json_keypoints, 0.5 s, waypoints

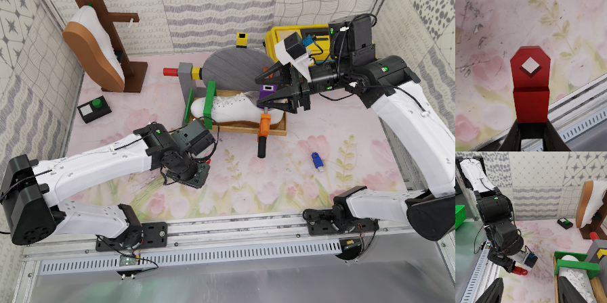R 196 -68 378, 3 96 -26, 100 -4 -1, 58. L 115 101 111, 5 -22 -97, -45 -88 17, 22. Camera -192 26 833, 48 -2 -88, -7 -100 -2
{"right": {"points": [192.2, -183.7, 409.5, 157.1, -66.7, 378.2, 235.0, -69.4, 377.5]}, "left": {"points": [108.9, 127.2, 227.7, 106.1, 82.4, 114.5, 124.8, 119.1, 107.2]}}

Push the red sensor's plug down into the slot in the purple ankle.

{"right": {"points": [193.6, -183.6, 409.6, 158.1, -66.7, 378.2, 236.2, -69.1, 377.9]}, "left": {"points": [112.9, 142.4, 271.9, 124.8, 69.0, 177.1, 138.8, 82.0, 171.0]}}
